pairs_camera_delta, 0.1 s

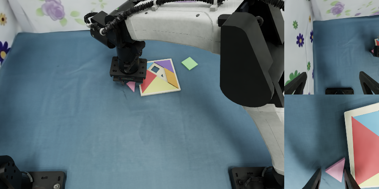R -40 -39 570, -3 47 88, 100 8 -1, 40. L -331 -161 283, -3 2 100, 100 1 3, 94. Camera 497, 3 -47 -88

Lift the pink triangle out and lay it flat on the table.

R: position x=+1 y=+1 z=+2 rotation rx=-0.3 ry=+0.5 rz=-0.3 grip=-5 | L: position x=+0 y=+0 z=+0
